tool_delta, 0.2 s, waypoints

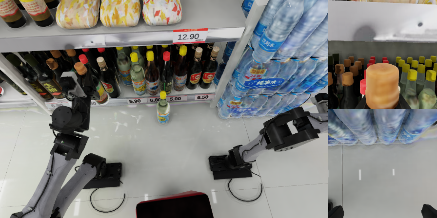R 593 699 311, -4 89 46, 100 2 5, 92. L -275 499 406, -3 -25 97, 100 -3 3, 30. Camera 787, 0 88 47, 100 0 0

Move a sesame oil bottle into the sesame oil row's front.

R500500500 L477453500508491505470
